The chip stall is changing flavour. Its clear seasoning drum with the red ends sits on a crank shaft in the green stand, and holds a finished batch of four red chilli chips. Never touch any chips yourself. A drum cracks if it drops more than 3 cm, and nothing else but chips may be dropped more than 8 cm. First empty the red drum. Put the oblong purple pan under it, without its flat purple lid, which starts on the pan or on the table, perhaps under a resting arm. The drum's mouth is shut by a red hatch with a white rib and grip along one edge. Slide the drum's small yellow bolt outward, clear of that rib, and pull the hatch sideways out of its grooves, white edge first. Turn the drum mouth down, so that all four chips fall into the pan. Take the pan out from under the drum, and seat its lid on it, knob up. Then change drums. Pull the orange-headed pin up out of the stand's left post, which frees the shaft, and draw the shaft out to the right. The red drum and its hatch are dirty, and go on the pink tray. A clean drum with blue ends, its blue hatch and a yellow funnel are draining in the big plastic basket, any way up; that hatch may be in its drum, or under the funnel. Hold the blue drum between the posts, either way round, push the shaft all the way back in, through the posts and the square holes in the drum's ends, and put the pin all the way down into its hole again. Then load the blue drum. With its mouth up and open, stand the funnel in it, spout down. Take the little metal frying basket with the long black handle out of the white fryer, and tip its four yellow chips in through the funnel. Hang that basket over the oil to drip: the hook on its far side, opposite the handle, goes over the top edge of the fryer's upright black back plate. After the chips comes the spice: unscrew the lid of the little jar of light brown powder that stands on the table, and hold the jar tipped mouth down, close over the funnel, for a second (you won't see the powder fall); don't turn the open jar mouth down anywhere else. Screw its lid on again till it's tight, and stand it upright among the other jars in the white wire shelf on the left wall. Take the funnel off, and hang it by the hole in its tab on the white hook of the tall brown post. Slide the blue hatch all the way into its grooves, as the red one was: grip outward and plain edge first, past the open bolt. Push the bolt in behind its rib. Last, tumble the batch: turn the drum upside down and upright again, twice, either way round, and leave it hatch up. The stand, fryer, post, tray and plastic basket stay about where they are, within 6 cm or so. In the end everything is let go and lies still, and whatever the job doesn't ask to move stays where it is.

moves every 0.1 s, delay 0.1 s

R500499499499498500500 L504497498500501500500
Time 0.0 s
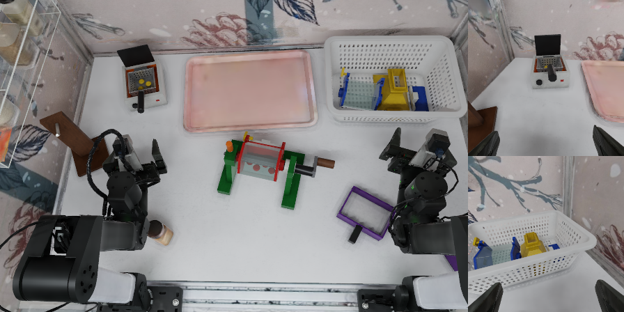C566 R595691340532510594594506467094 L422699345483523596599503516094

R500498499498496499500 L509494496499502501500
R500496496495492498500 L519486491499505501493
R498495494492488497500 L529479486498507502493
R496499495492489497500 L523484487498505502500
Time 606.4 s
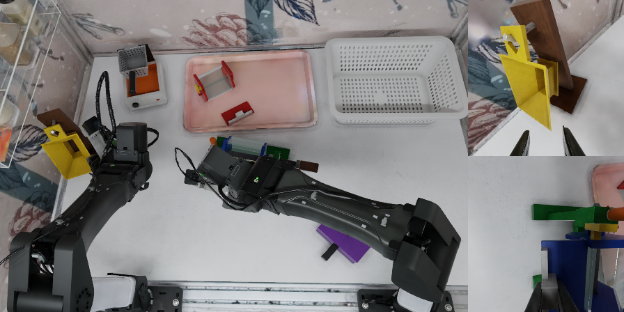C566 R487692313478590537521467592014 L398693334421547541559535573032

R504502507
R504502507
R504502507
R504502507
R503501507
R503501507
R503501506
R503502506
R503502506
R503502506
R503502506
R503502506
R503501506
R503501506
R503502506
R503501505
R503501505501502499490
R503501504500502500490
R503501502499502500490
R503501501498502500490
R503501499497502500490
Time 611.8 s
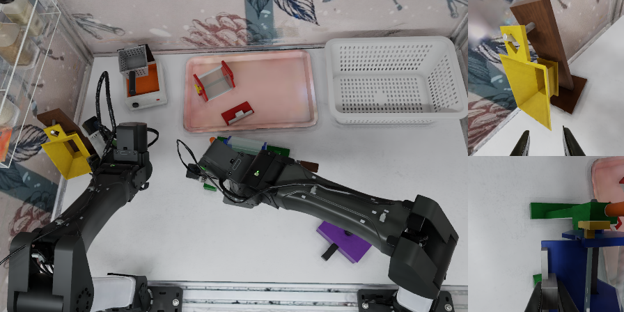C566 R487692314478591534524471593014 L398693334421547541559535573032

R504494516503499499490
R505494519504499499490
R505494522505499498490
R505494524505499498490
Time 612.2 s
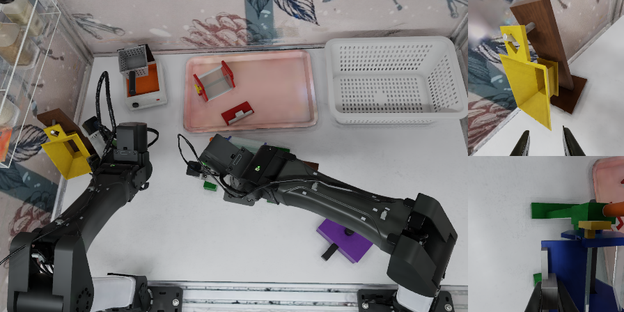C566 R488691315478592532523473593014 L398693334421547541559535573032

R505494525505500499490
R505495526505501499490
R505497525505500499490
R505500523504500499490
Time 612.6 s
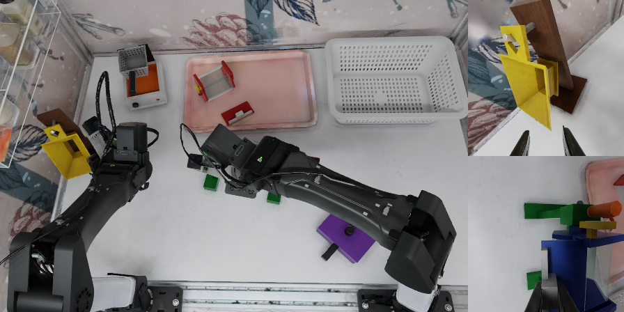C566 R489689318478592533522472593014 L398693334421547541559535573032

R504501520504500499490
R504501522505501499490
R505500524505501499490
R505500525506501499490
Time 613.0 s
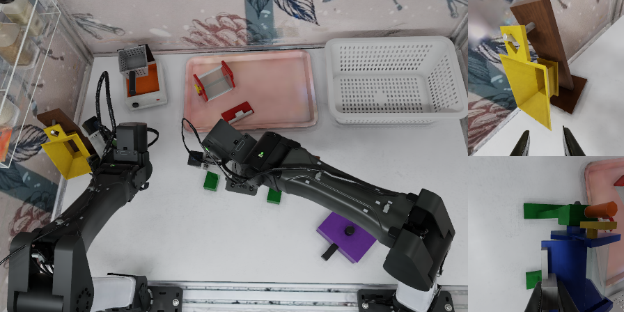C566 R489688319477592531522473594014 L398693334421547541559535573032

R505500525506501498490
R505501524507501498490
R505501524507501498490
R505501524508501498490
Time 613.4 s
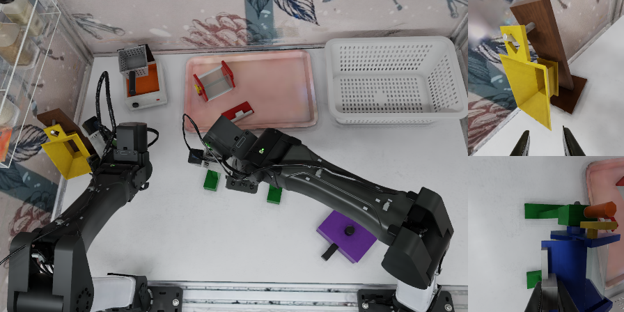C566 R489688319477593529522476594014 L398693334421547541559535573032

R505501524508501498490
R505501524508501498490
R505501524508501498490
R505501524508501498490
R505501524508501498490
R505501524508501498490
R505501524508501498490
R505501524508501498490
R505501524508501498490
R505501524508501498490
R500500500500500500490
hold
hold
hold
hold
R500500500
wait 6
R500500499499500500490
hold
R499499497496501500490
R499499496494501500490
R499498494492502500490
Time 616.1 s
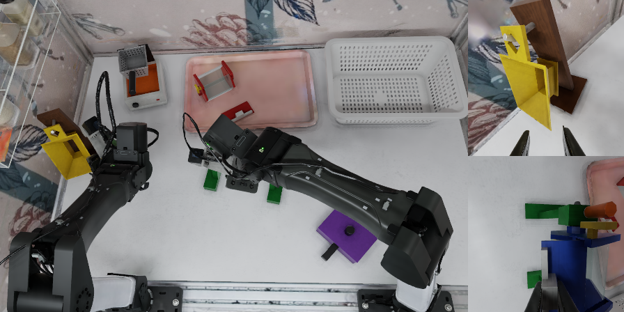C566 R489688319477593528522477595014 L398693334421547541559535573032

R498498492491502501490
R498497491489501501490
R499496491488501501490
R499495490487500502490
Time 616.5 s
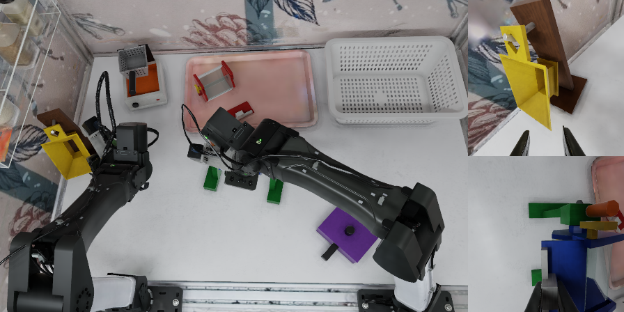C566 R489687319477595521524484596014 L398693334421547541559535573032

R499494489487500502490
R499494489487499503490
R499493488486499503490
R499493488486499503490
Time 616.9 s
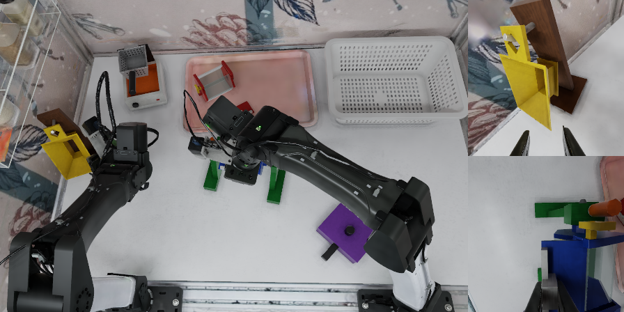C566 R489686319475596512525495597014 L398693334421547541559535573032

R499493487486498503490
R499492487487498503490
R499492486487498503490
R499492485487497503490
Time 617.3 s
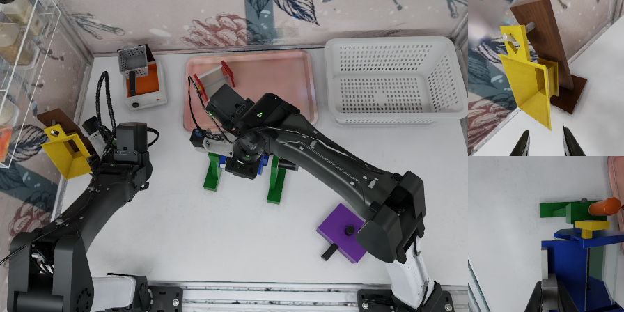C566 R489685320473596503527505596014 L398693334421547541559535573032

R499491485487497503490
R499491484488496503490
R499491483489496503490
R498491483491495503490
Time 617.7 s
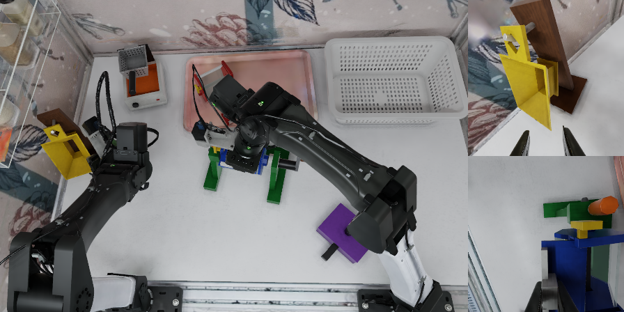C566 R489685321471596495529514595014 L398693334421547541559535573032

R498491482492495503490
R498492482493495502490
R498492482494495502490
R498492482495495502490
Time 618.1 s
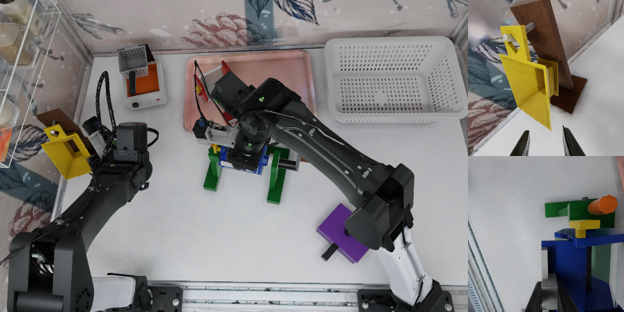C566 R489685321471595492529517594014 L398693334421547541559535573032

R498492482495495502490
R498492482496495502490
R498492482495495502490
R498493482495495502490
R498492482495495502490
R498492482495495502490
R498492482495495502490
R498492482496495502490
R498492483496495502490
R497492484496496502490
R497492484496496502490
R497492484496496502490
R497492484496496502490
R497492484496496502490
R497492484496496502490
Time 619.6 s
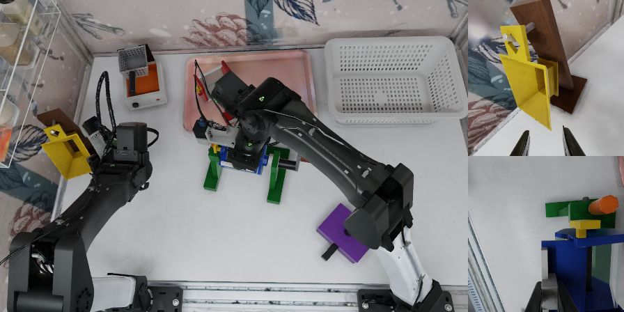C566 R489685321471595492528517594014 L398693334421547541559535573032

R498492486496497502490
R497494489497498502490
R497495492499498502490
R497496494
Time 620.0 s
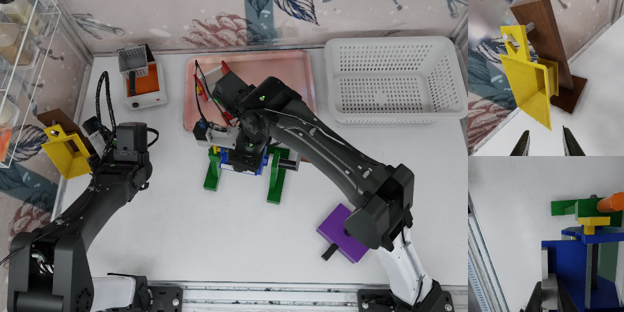C566 R489684319470595488527520594014 L398693334421547541559535573032

R497496495
R497496495
R497496495
R497496495
R497496495
R497496495
R497496495
R497496495
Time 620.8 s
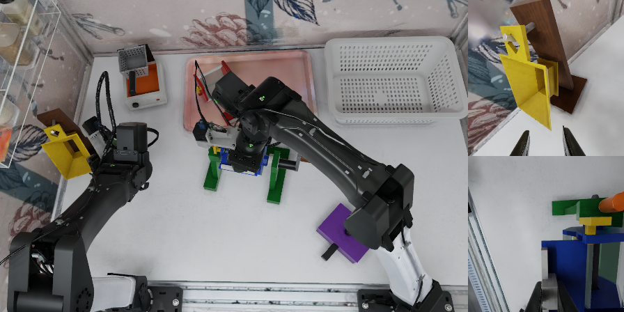C566 R489684319470595488526520595014 L398693334421547541559535573032

R498497496
R500497497
R501497498
R501497498
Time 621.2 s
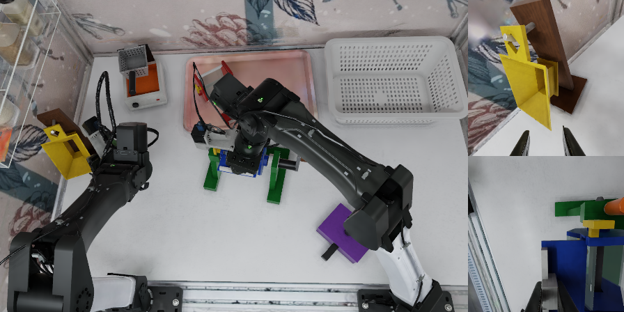C566 R488683318470595487525521595014 L398693334421547541559535573032

R501497498
R501497499
R502497499
R501497499
R501497498
R501497499
R502497499
R501497499
R501497499
R501497499
R501497499
R501497499
R501497499
R501497499
R501497499
R501497499
R501498499
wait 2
R501502500
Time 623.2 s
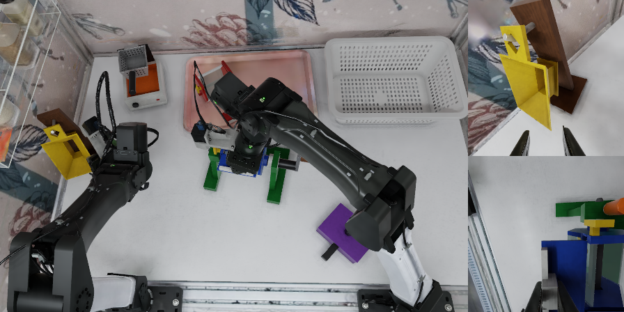C566 R488682317469594488525521595014 L398693334421547541559535573032

R501503500
R501503500
hold
hold
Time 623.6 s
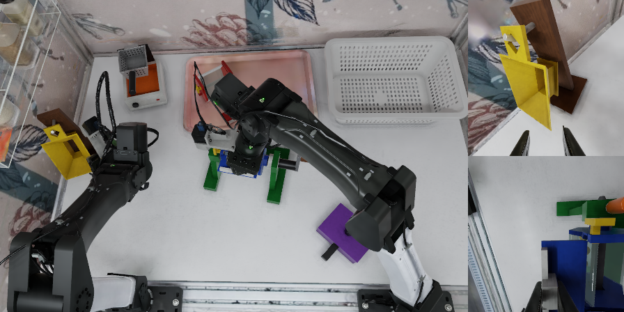C566 R489683317469594487525521595014 L398693334421547541559535573032

hold
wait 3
R499501501503501500490
R499502500504501499490
R498502500505501499490
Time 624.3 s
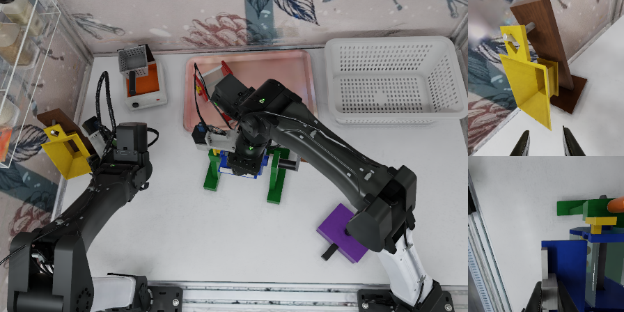C566 R489683317470594487525521595014 L398693334421547541559535573032

R497502501506501499490
R497503502506501499490
R498504503506501499490
R498503503505502500490
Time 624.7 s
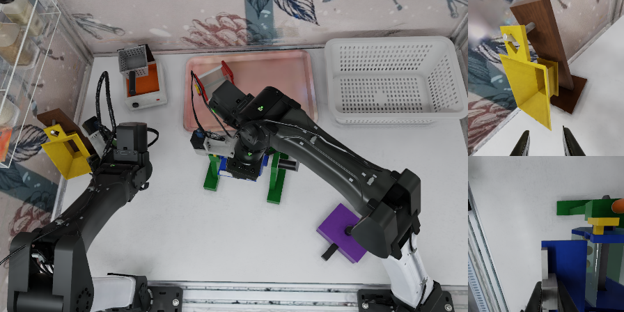C566 R488684315471595491524516596014 L398693334421547541559535573032

R499502503504502500490
R498500504503502500490
R498499504
R498500503
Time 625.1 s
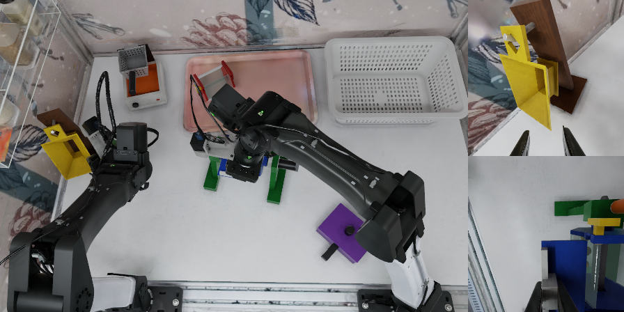C566 R488684315471596494524513596014 L398693334421547541559535573032

R499500503
R499500503
R499500502
R499500502
R499500502
R499500502
R499500502
R499500502
R499500502
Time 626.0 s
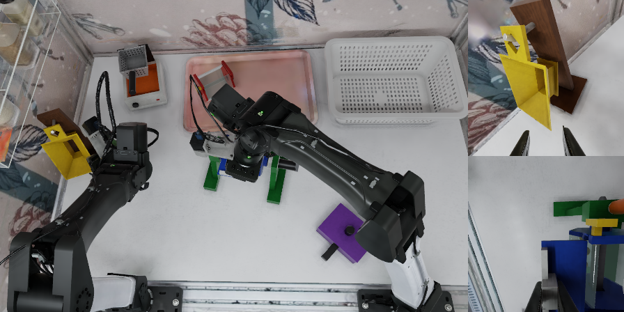C566 R488685316471596495525513596014 L398693334421547541559535573032

R499500502
R499500502
R499500502
hold
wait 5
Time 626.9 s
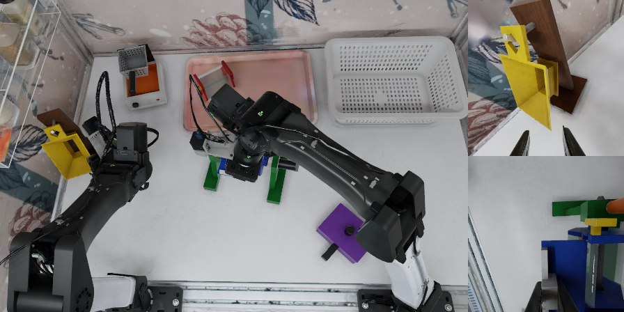C566 R488684316471596495525512596014 L398693334421547541559535573032

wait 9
R500503500501500499490
R500503501
R500504501502499499490
R501505501
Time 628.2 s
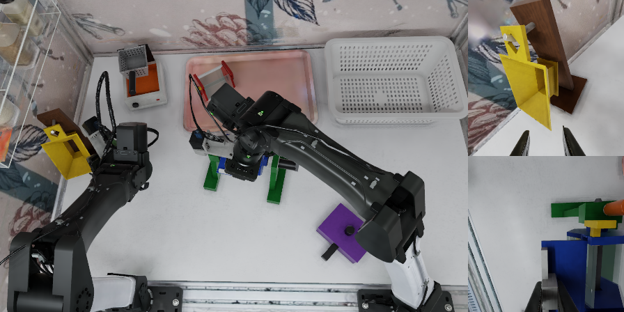C566 R488684316471596497525511596014 L398693334421547541559535573032

R501505502
R502505503
R503505505
R503506506
R503506507
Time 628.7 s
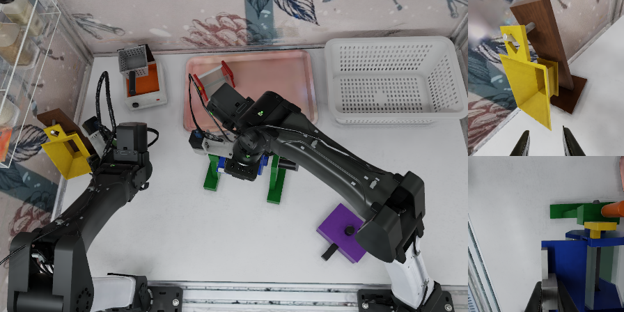C566 R488684317471596497525511596014 L398693334421547541559535573032

R504505508
R504504509
R504504509
R504505509
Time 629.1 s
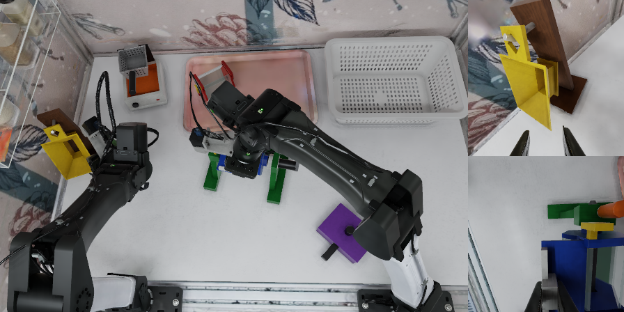C566 R488684318471596497525510596014 L398693334421547541559535573032

R503505508
R503505508
R503504508
R503504509
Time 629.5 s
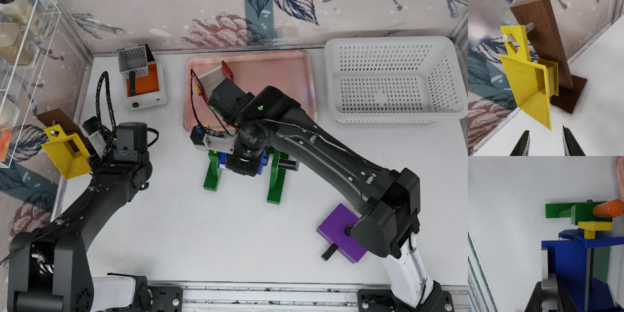C566 R488685319471596497525510596014 L398693334421547541559535573032

R503504509
R503504509
R503504508
R502503507
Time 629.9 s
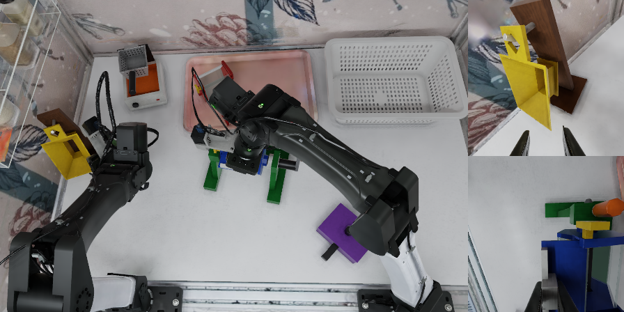C566 R489685320471596496525511596014 L398693334421547541559535573032

R501503505
R501503505
R501502504
R501502504
R501503505
R501503505
R501502504
R501503504
R501503505
R501503504
R501502505
R501502505
R501501507502500499514
R502500509
R502500510
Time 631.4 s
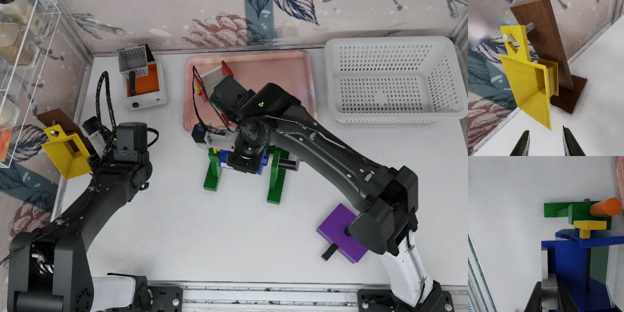C566 R489685321471596497525511596020 L398693334421547541559535573032

R504502508501500499493
R505505506499499498493
R505507506499499498495
R506508508498499497500
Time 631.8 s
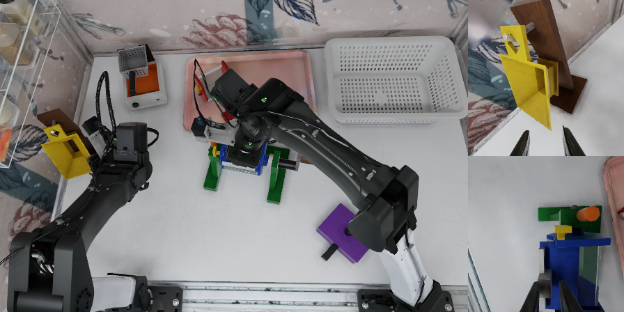C566 R489683324469595500525508597020 L398693334421547541559535573032

R507508506498499497500
R506507505498499497500
R507508502497499496500
R506507502497499497500
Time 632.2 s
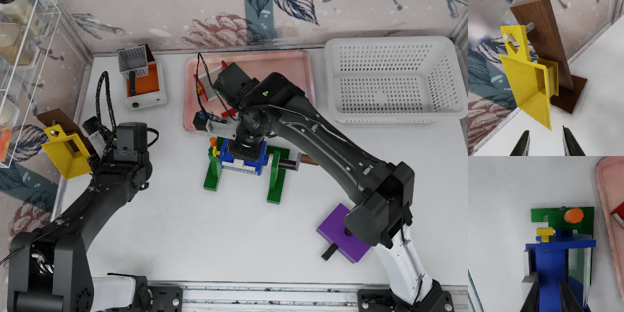C566 R489684328469595501525507597019 L398693334421547541559535573032

R507508503497499497500
R508509503497499497500
R507508503497499497500
R506507503497499497500
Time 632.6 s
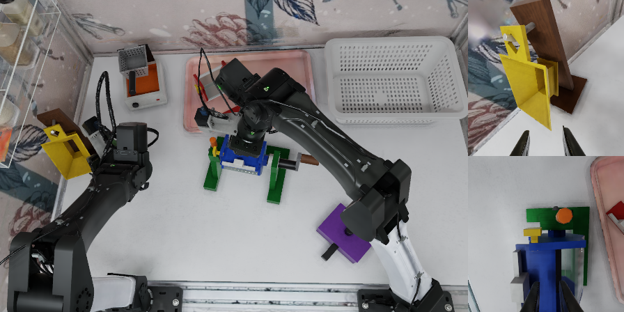C566 R490684331470595501525507597019 L398693334421547541559535573032

R506508502497499497500
R507508501496499497500
R507508500496499497500
R506507500496499497500
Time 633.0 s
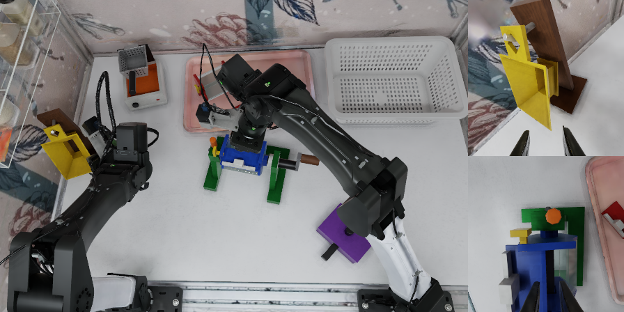C566 R490684333470595501525507596019 L398693334421547541559535573032

R506507497496499497500
R505507495496499497500
R505507493496499497500
R504507494496499497500
